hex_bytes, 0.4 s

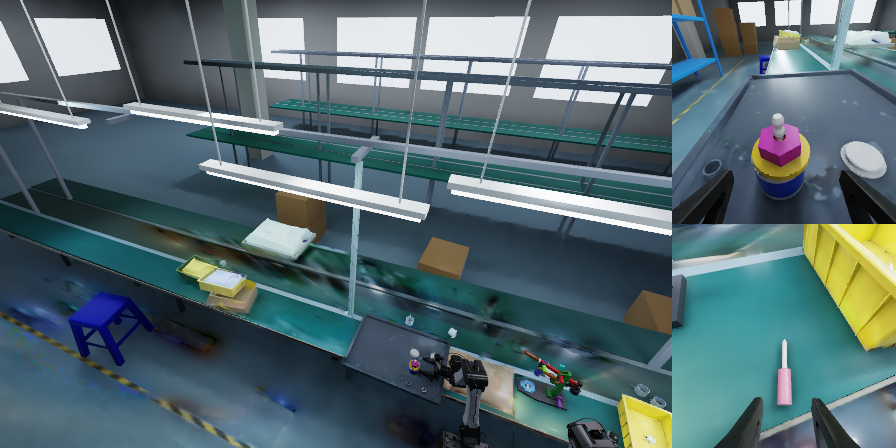R 1271 1709 688, 57 55 61, 73 0 -68, 40. L 507 1671 1088, -90 16 41, 42 2 91, 86. Camera 1754, 0 54 84, 100 0 0

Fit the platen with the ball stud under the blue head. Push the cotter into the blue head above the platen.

8008008008008008009107FE7FD8028117FC80411E
